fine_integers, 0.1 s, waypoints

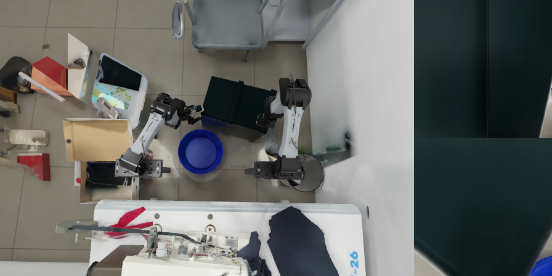R -352 -54 373, -27 78 -56, 94 34 1, 59. L -273 324 442, 3 3 -100, 26 96 4, 0. Camera 18 -6 1705, -16 0 -99, -2 100 0
-35213,-5386,37308,-12925,-18551,-6985,5914,-27303,32416,44208,4150,30901,518,0

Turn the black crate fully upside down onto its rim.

-34995,-5412,36823,-12877,-18635,-7062,5179,-26721,32847,42987,4013,30869,905,0
